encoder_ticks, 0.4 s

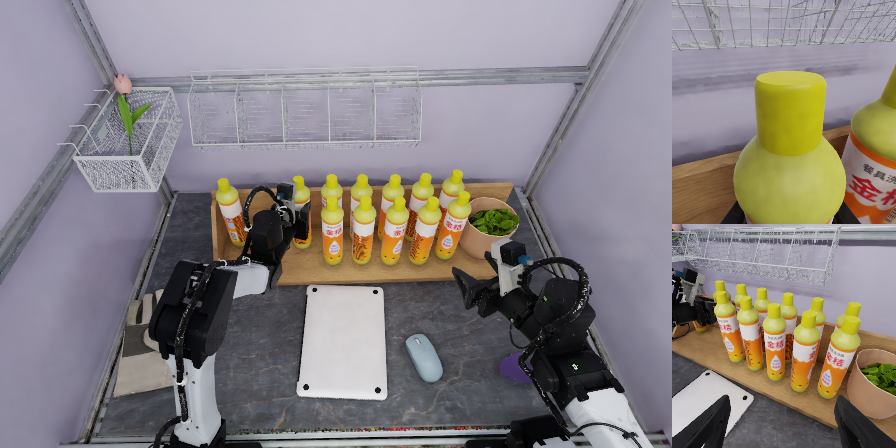R joints 9 39 32 -4 -17 -4, 288 -210 277, 89 43 -18, 44 -90 1, 76. L joints -16 115 62 46 2 0, 543 141 177, 94 -31 -12, -31 -95 2, 46. Camera -118 55 898, 64 -1 -77, -1 -100 0
2150,2490,2413,2004,1855,2001,76,1860,3351,2752,2576,2069,2052,46

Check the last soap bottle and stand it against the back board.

2150,2490,2413,2003,1857,2003,76,1855,3355,2749,2608,2061,2065,0
